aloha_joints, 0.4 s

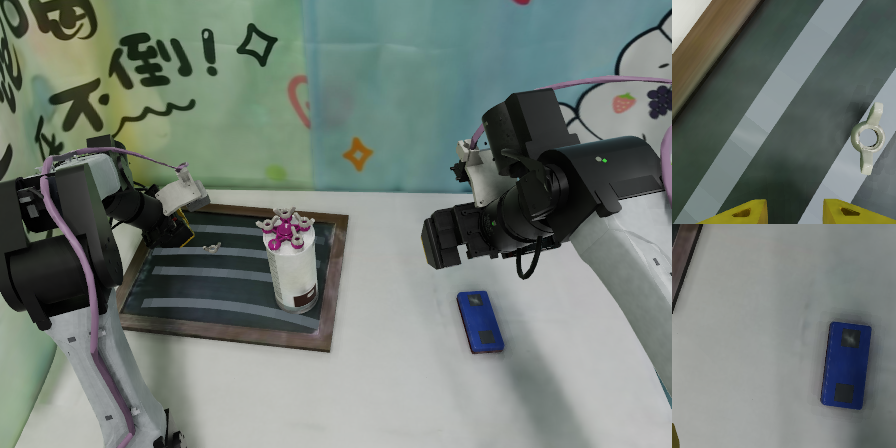R joints 18 71 82 -73 1 1, 262 -147 261, 44 13 -89, 29 -96 0, 90. L joints 23 116 83 -43 28 76, 425 326 58, 38 -35 -85, -81 -58 -12, 21. Camera -118 -2 726, 65 5 -76, 7 -100 -1
[0.398, 2.031, 1.451, -0.743, 0.493, 1.325, 0.22, 0.314, 1.237, 1.424, -1.272, 0.012, 0.011, 0.95]

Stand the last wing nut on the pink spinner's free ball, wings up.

[0.404, 2.158, 1.673, -1.090, 0.482, 1.592, 0.22, 0.314, 1.237, 1.424, -1.272, 0.012, 0.011, 0.95]
